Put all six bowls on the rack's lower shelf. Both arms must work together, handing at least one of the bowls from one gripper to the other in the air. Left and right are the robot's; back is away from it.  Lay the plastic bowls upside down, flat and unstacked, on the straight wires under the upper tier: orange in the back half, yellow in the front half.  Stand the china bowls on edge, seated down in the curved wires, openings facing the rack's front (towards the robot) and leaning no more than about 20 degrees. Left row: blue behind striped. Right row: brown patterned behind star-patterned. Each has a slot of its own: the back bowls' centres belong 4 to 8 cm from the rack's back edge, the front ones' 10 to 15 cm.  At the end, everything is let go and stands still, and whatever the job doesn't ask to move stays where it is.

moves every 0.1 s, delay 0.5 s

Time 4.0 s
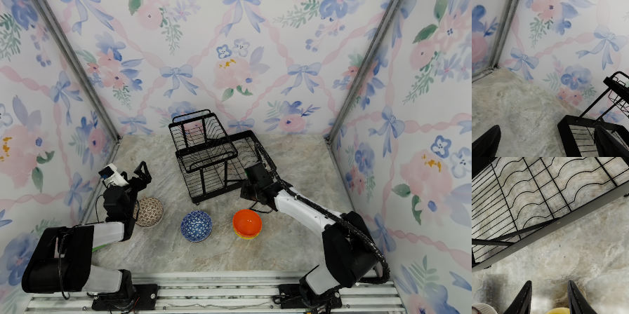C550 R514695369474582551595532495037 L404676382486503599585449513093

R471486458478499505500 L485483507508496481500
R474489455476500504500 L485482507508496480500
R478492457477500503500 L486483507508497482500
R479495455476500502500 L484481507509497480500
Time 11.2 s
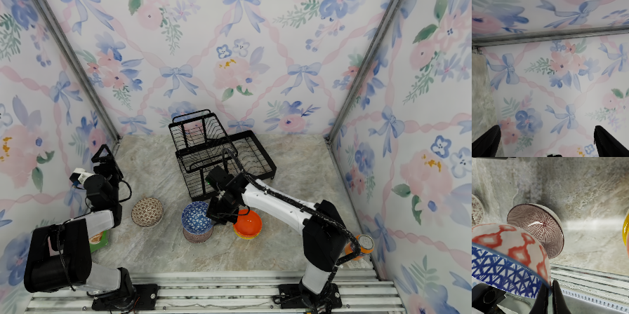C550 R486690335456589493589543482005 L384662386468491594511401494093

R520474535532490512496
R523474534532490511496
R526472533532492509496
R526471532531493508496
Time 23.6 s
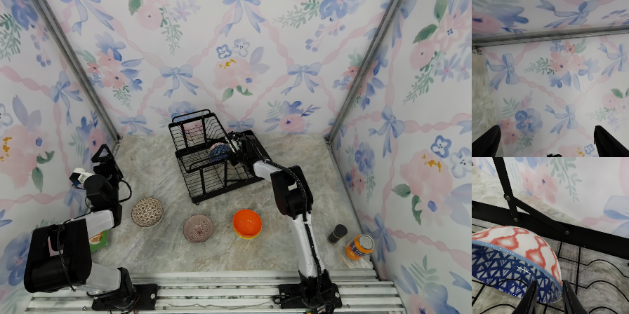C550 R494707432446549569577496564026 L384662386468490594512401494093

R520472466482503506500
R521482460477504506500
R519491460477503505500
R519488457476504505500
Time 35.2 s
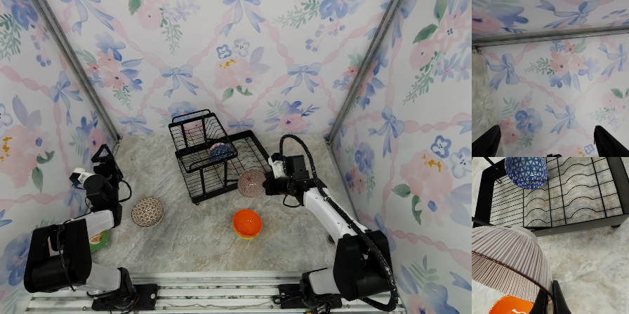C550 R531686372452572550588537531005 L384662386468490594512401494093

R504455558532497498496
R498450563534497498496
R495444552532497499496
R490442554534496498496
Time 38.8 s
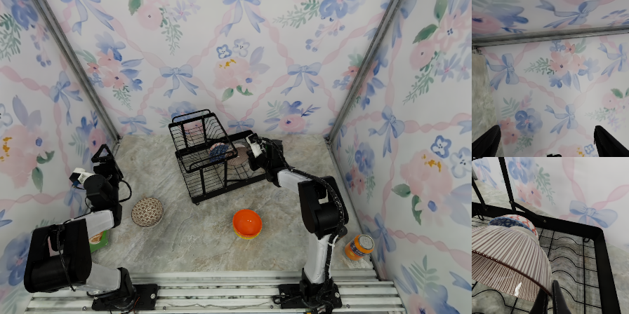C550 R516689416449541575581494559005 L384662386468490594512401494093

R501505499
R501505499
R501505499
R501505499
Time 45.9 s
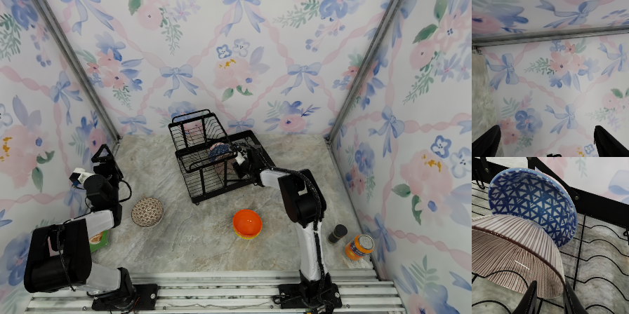C550 R502709416449557565574490567026 L384662386468490594512401494093

R511474460494499515500
R506479472496499512500
R502481471496500510500
R499484466495501509500
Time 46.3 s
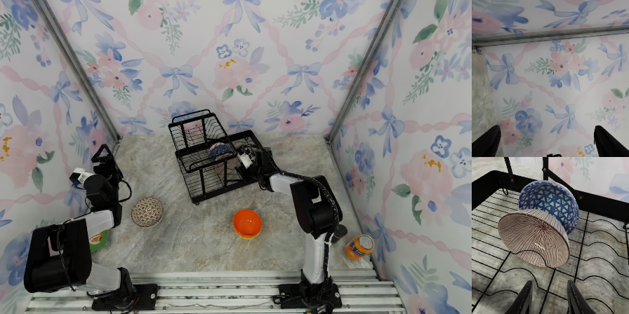C550 R507700403441554560571500570036 L384662386468490594512401494093

R499485458494502508500
R491485457494502506500
R481488457494501503500
R476495457493501500500
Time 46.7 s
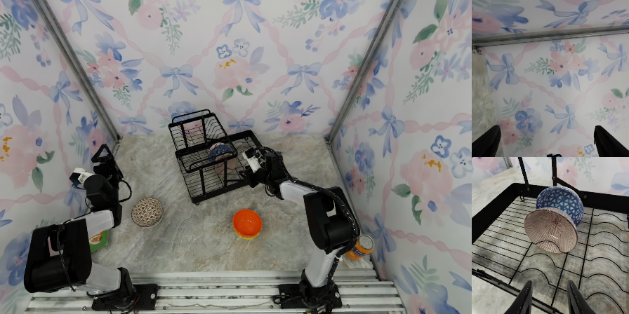C550 R510694394435550557570511570036 L384662386468490594512401494093

R476501461492502496500
R476503467493504493500
R475504471494505491500
R474502475495505489500
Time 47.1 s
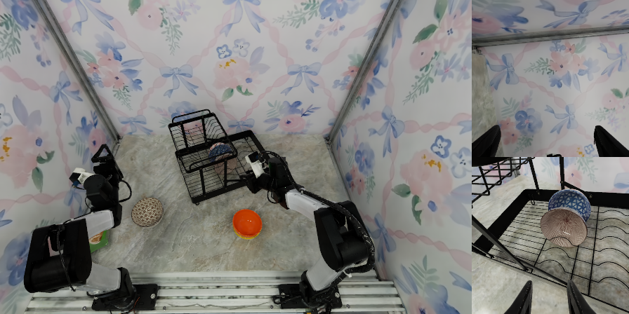C550 R508687381432547556570517570036 L384662386468490594512401494093

R473495481498506488500
R472488485500507488500
R484491493500507491500
R485498493499508490500
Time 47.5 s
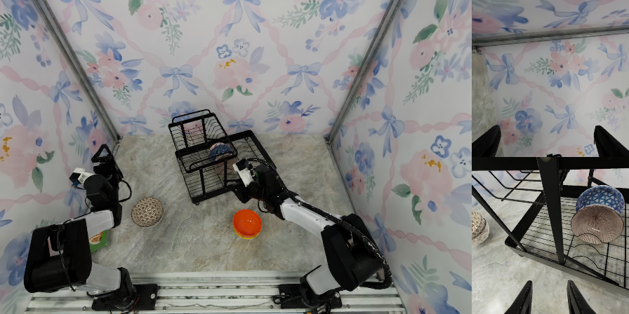C550 R499687370432552551567518572036 L384662386468490594512401494093

R482504491498508488500
R473503487498508486500
R479501489499506490500
R482501492499508491500
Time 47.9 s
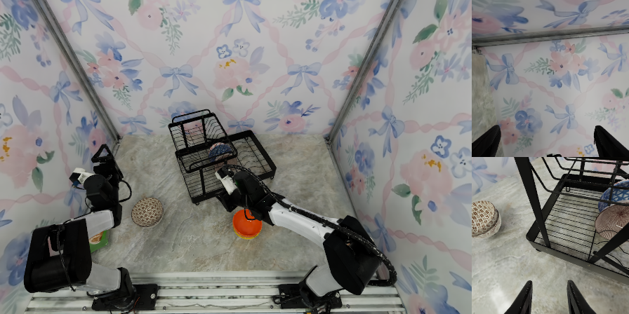C550 R485683360436559549567511573036 L384662386468490594512401494093

R482502492498509490500
R472500490497509490500
R479500491498506493500
R481503494496507494500
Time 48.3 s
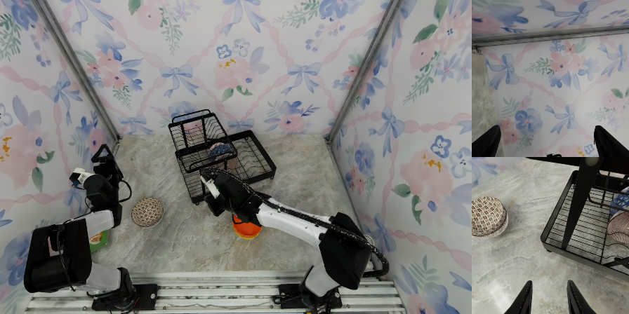C550 R475682354443566549568505573036 L384662386468490594512401494093

R479506498494509495500
R467504498493509496500
R476505496495507497500
R478509499492508498500
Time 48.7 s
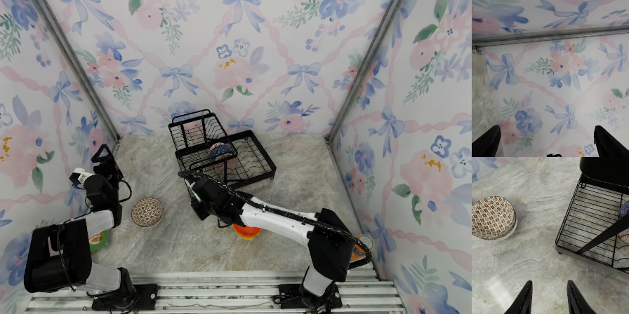C550 R467681351448570549570502571036 L384662386468490594512401494093

R477511507490509499500
R470511511490510501500
R469517513487510502500
R471522514485510502500
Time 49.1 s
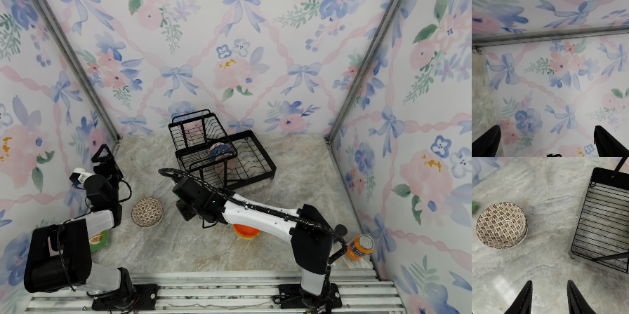C550 R455681349451574547573504569036 L384662386468490594512401494093

R475521514486509502500
R480523515487508502500
R487522517488507502500
R489519519490507502500
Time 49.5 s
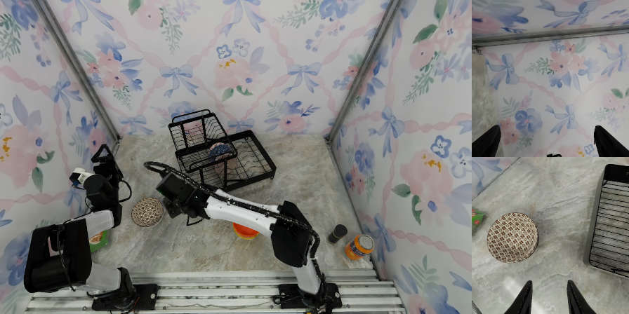C550 R447682351453576545576510564036 L384662386468490594512401494093

R491517517492506502500
R495515511494505501500
R498516505495503499500
R500516502497503498500
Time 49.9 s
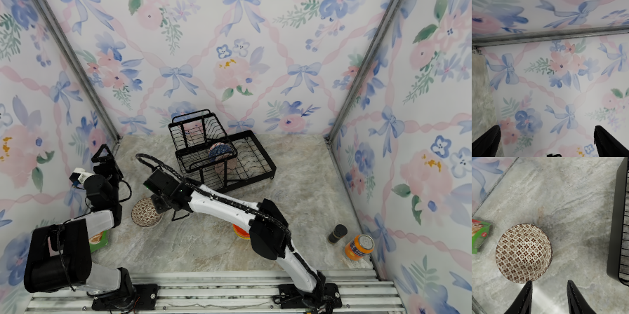C550 R436686355452579538579520558036 L384662386468490594512401494093

R500517502498502498500
R501517502498502498500
R500519501498502498500
R500522501498502498500
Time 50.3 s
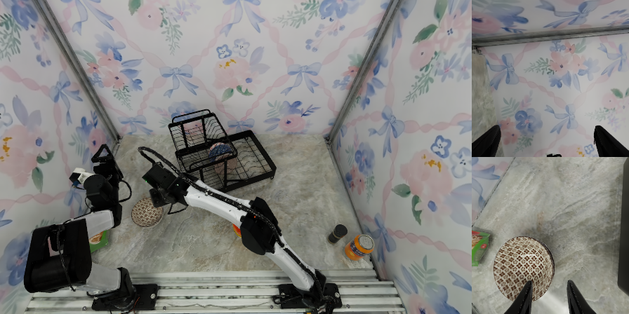C550 R432690359451580535581526553036 L384662386468490594512401494093

R500524501498502498500
R500523501498502498500
R501520501498502498500
R501517501499502498500
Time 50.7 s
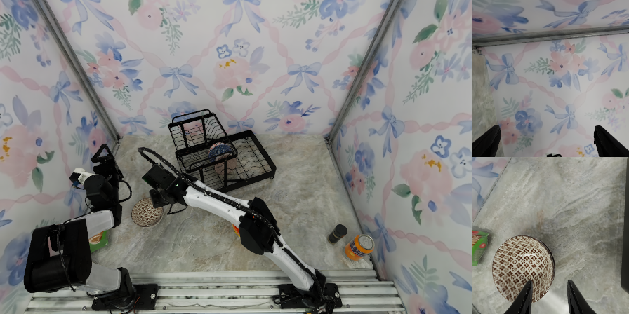C550 R432691359451580534581527552036 L384662386468490594512401494093

R501517501499502498500
R501516501499502498500
R502515502499502498500
R502514501499502498500
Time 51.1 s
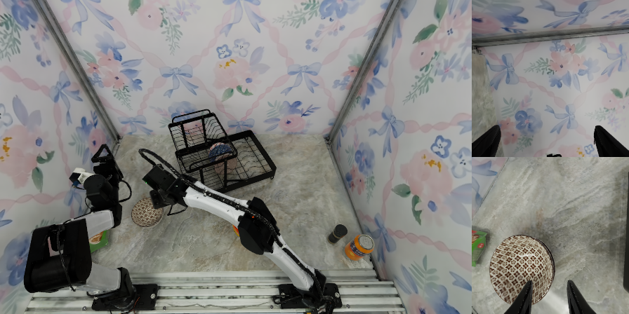C550 R432693359451581534581527552036 L384662386468490594512401494093

R501511500
R501505501
hold
R501498502
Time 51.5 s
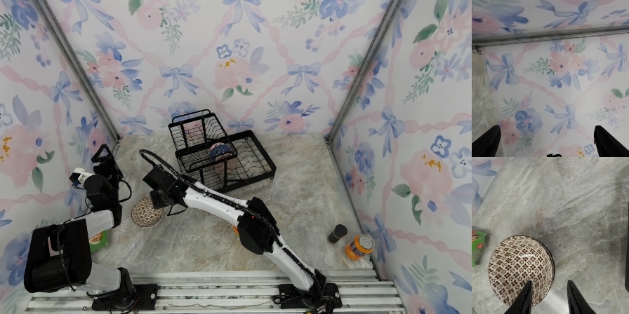C550 R432694359451581534581527552036 L384662386468490594512401494093

R500498501
R501498501
R501498501
hold
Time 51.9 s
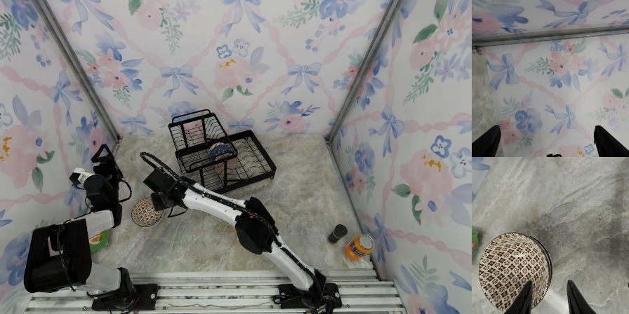C550 R432698359453582533582527550036 L384662386468490594512401494093

hold
hold
hold
hold
R494506501499500503500
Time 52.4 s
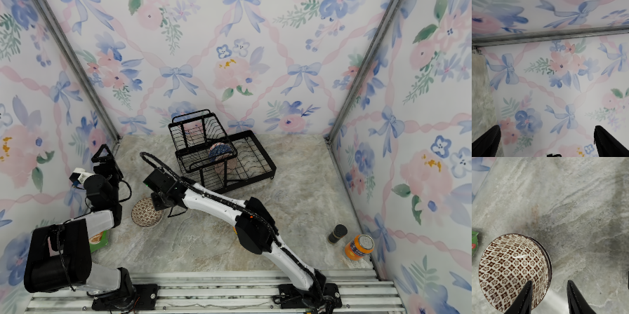C550 R432697359453582534582526550036 L384662386468490594512401494093

R488513503499500506500
R487522501498499506500
R488528498497499504500
R491525497497499502500
R492520497498499501500
R494511497498499502492
R495507497498499502492
